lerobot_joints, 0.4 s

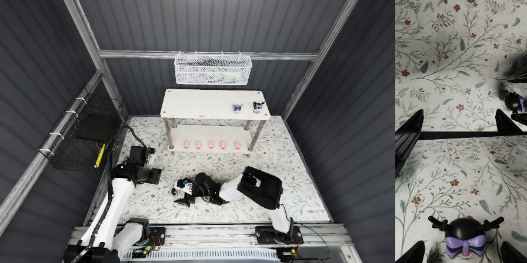R joints 61 121 50 43 -22 -11, 186 159 24, 7 90 -42, 100 -8 -1, 82. L joints -6 58 50 -57 3 7, 232 277 143, 41 -9 -91, -21 -98 0, 77. Camera -118 70 885, 64 -1 -77, -1 -100 1
{"right_j1.pos": 61.1, "right_j2.pos": 120.5, "right_j3.pos": 49.7, "right_j4.pos": 43.4, "right_j5.pos": -22.2, "right_j6.pos": -11.3, "right_grip.pos": 87, "left_j1.pos": -5.8, "left_j2.pos": 58.4, "left_j3.pos": 50.4, "left_j4.pos": -57.4, "left_j5.pos": 2.7, "left_j6.pos": 6.6, "left_grip.pos": 83}

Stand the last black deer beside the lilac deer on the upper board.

{"right_j1.pos": 61.7, "right_j2.pos": 122.9, "right_j3.pos": 52.1, "right_j4.pos": 45.8, "right_j5.pos": -21.5, "right_j6.pos": -10.8, "right_grip.pos": 81, "left_j1.pos": -5.8, "left_j2.pos": 58.4, "left_j3.pos": 50.4, "left_j4.pos": -57.4, "left_j5.pos": 2.7, "left_j6.pos": 6.6, "left_grip.pos": 83}
